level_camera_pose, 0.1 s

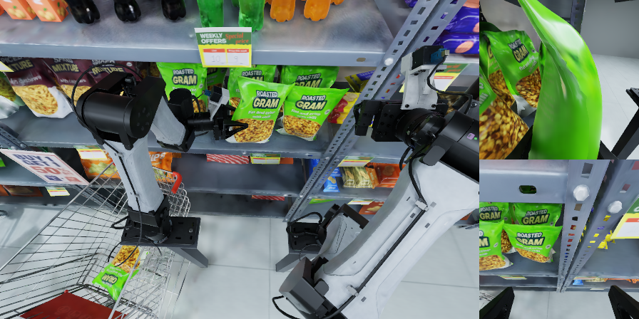R 287 333 316, 3 52 85, 100 -3 -2, 95. L 10 514 447, 99 4 10, 10 -6 -99, 49. Camera 651, 0 86 51, 100 0 0
R572583329503552585600497498095 L503628362599504510510494401049

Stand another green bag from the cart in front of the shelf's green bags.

L507630367599502516516495401046
